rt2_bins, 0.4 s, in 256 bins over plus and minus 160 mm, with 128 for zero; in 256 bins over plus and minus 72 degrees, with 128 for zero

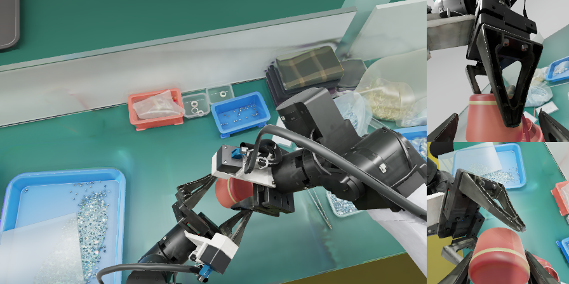R 312 8 294, 12 67 -73, 97 -24 -6, 57. L 307 21 280, 47 -85 24, -61 -51 -60, 91. Camera 192 77 810, 38 -8 -92, -21 -98 0

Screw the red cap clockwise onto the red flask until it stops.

0 136 116 118 115 122 142 211 129 130 113 120 138 140 0
